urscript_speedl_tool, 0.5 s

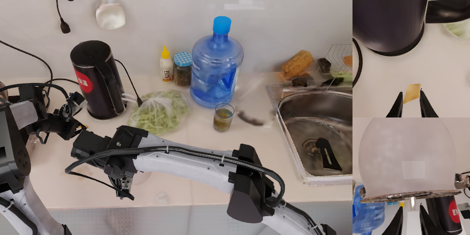R -131 590 375, -4 72 69, -100 -9 3, 23. L -338 670 512, 38 79 48, 80 -1 -61, 23. Camera 725, 0 77 64, 100 0 0

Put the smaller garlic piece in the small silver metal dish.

speedl(in_tool([-0.048, -0.106, -0.034, 0.13, 0.12, 0.66]), a=5) # right
rq_move(178) # right
speedl(in_tool([0.076, 0.119, -0.020, 0.00, 0.00, 0.00]), a=5) # left
rq_move(206) # left
